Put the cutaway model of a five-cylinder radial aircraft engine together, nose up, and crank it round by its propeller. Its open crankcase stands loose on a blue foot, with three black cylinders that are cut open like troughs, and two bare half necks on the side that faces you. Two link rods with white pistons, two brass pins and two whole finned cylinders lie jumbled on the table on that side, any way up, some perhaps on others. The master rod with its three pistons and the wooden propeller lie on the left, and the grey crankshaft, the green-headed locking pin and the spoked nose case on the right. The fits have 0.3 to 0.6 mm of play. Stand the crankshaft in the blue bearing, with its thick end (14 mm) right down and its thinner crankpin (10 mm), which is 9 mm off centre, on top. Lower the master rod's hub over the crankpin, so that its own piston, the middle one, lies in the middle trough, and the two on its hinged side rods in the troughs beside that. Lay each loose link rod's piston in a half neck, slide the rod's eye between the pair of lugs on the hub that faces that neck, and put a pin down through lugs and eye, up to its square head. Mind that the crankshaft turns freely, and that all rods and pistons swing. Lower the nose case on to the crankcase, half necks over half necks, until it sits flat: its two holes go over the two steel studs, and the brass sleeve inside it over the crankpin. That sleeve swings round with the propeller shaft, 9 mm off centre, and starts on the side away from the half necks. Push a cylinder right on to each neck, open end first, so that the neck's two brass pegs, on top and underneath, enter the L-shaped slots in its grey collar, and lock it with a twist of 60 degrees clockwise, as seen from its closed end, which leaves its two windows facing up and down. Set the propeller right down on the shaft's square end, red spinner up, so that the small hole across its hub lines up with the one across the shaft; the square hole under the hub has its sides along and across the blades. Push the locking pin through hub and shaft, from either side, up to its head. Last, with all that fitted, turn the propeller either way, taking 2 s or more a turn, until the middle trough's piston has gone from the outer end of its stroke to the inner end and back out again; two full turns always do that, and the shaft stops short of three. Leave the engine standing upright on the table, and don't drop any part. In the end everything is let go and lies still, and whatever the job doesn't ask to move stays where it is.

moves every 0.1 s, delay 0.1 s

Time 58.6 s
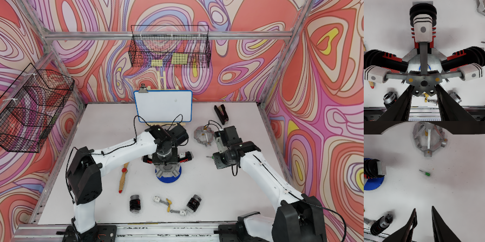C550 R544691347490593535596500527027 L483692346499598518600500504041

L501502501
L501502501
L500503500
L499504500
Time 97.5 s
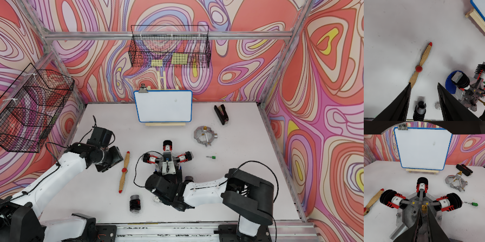C550 R487688348493533594600500507009 L427691347509593536585474546047

R501496502
hold
hold
hold
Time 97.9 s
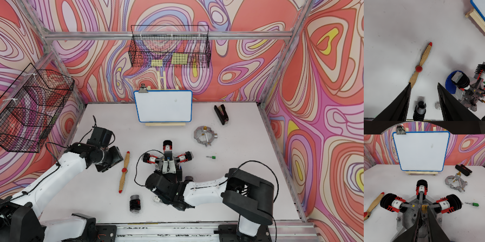C550 R487687348494531595600502506009 L427691347509593536585474546047

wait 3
R499500498
R498502496
R498503496
R499504497
R499505497
R499505497
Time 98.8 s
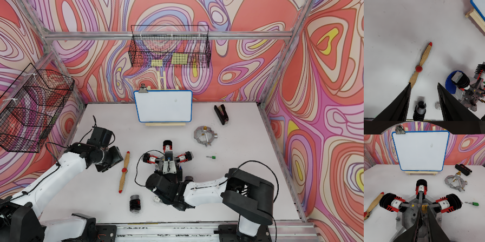C550 R487688348494532595600502506009 L427691347509593536585474546047

R498506497
R498506498
R498507498
R498508498
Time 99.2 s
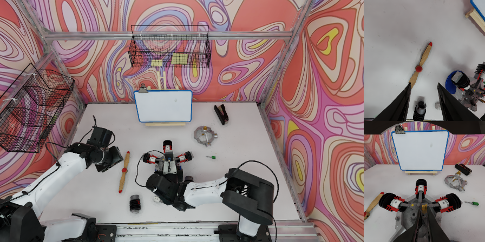C550 R487688348494531595600503506009 L427691347509593536585474546047

R497509498
R497510498
R498510498
R498509497
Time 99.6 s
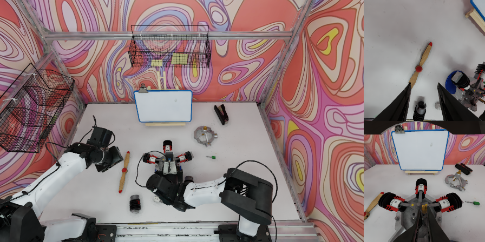C550 R487689348494531595600503506009 L427691347509593536585474546047

R498509497
R498509497
R498509497
R498507497
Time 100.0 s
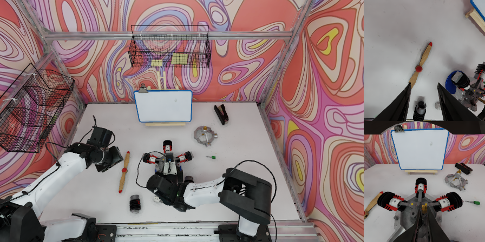C550 R488690348494531595600503506009 L427691347509593536585474546047

R498506497
R497506497
R498505498
R499505499
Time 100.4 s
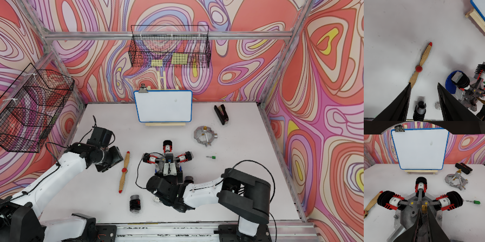C550 R487690348494530595600503505009 L427691347509593536585474546047

R499504499
R499504499
R499504499
R499504499
R499504499
R499504499
R499504499
R499504499
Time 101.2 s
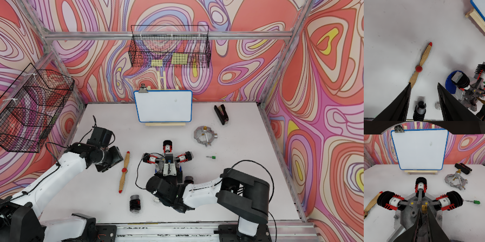C550 R487690348494530595600503505009 L427691347509593536585474546047

R499504499
R499503499
R500503499
R500502500
R499502499
R499502500
R500502500
R499502499
R499502499
R499502500
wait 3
R499499499
R499497499500499498500
R499496499
R498494499
R498494499
